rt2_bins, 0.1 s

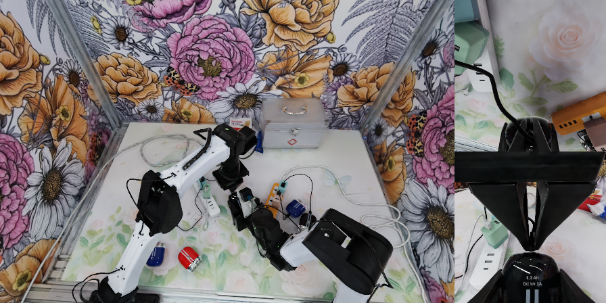R 315 -13 86, 81 51 -27, 53 -85 -1, 57. L 349 8 108, -8 -6 -100, 53 -85 1, 7. Camera -72 -7 836, 62 4 -78, 6 -100 -1

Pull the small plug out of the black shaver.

0 128 128 127 128 128 128 133 128 128 128 128 128 128 255
